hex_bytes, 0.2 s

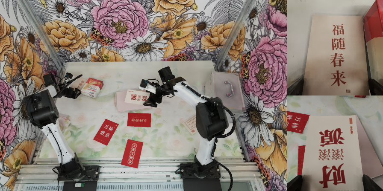R 20 827 521, -69 72 10, 19 5 98, 90. L -458 947 650, 27 76 59, 94 -7 -35, 89. Camera 966, 0 84 54, 100 0 0

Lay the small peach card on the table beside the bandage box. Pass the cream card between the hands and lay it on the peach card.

8008008008008008001A67CA7FD836806809805188
